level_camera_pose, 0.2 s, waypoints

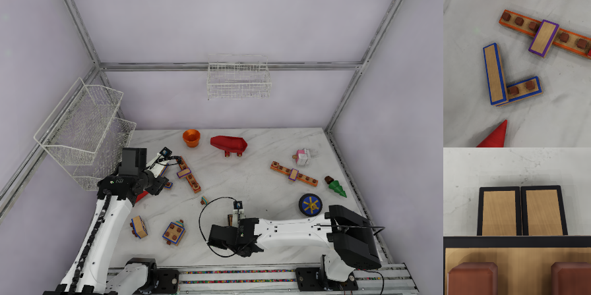R 64 810 274, 0 88 47, 100 -2 5, 63. L -234 648 420, 2 77 64, 80 37 -47, 70. Camera 878, 0 76 65, 100 0 0
R516702319500588547600498505063 L441662355502577564580537453070

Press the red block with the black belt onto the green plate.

R516703318497587550600500507022 L441662355502577564580537453069
